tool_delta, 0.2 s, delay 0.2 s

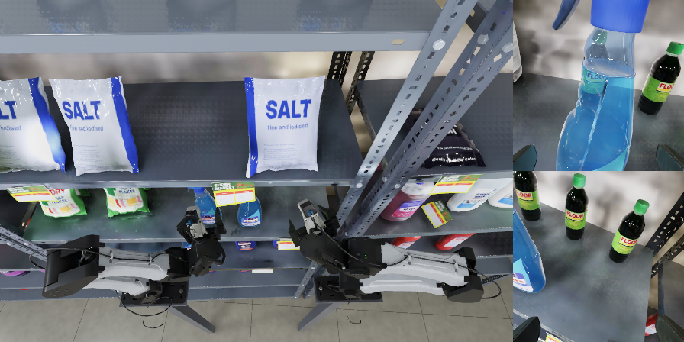R 137 778 359, -27 40 87, 90 -23 38, 92. L -179 841 400, -6 12 99, 99 -15 8, 92. Camera 1358, -1 83 55, 100 1 0

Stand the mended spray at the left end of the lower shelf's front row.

R496498501501499499501 L497502523494496514500
